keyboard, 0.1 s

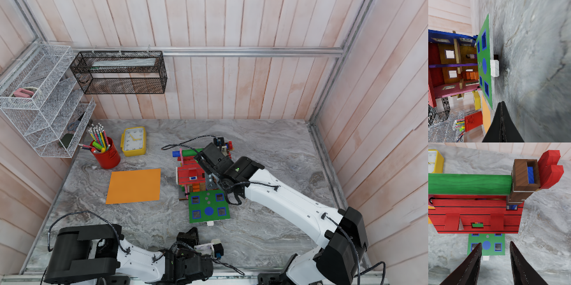R 19 662 410, -7 80 59, 99 0 11, 42. L -71 846 290, 18 46 87, 4 88 -47, 2. Camera 877, 0 77 64, 100 0 0

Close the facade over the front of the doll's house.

R> a1 f2 w3 x1 L> x1
